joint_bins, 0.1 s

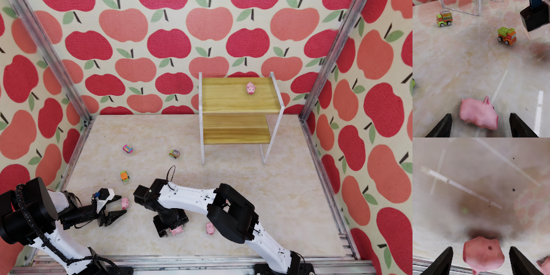R joints 65 132 106 -73 -5 36, 155 72 24, -16 -11 -98, 49 -87 2, 67. L joints 35 105 35 -32 64 100, 251 294 25, 44 -79 -43, -87 -50 3, 67. Camera -110 -40 890, 63 -1 -78, -2 -100 0

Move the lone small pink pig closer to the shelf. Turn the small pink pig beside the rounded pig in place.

128 115 114 140 129 119 186 123 115 129 127 115 117 186
